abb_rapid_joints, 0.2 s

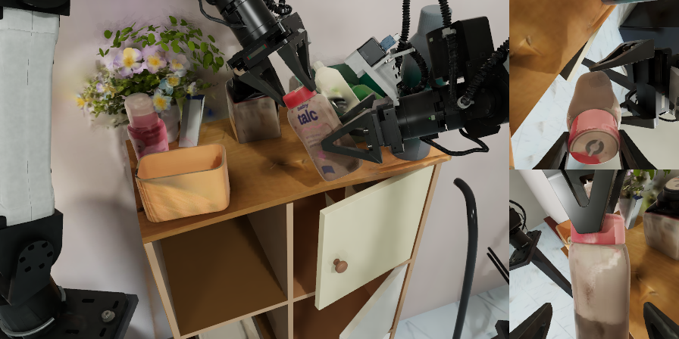R joints 25 95 34 26 -55 -13, 262 -34 111, 8 94 -33, 95 -18 -27, 86. L joints -31 113 99 -71 36 -16, 287 23 167, -24 -55 -80, -20 -78 60, 45. Camera -243 2 428, 79 13 -60, 12 -99 -6
T_ROB_R: MoveAbsJ [25.2,94.9,34.0,26.3,-54.7,-12.8], vmax, fine, tool0;
T_ROB_R: g_MoveTo 85.9;
T_ROB_L: MoveAbsJ [-30.6,112.7,98.9,-70.9,36.5,-16.4], vmax, fine, tool0;
T_ROB_L: g_MoveTo 44.8;

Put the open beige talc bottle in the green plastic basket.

T_ROB_R: MoveAbsJ [27.1,96.1,35.2,29.6,-52.6,-10.7], vmax, fine, tool0;
T_ROB_R: g_MoveTo 86.7;
T_ROB_L: MoveAbsJ [-30.6,112.6,99.3,-71.1,36.8,-16.4], vmax, fine, tool0;
T_ROB_L: g_MoveTo 0.0;
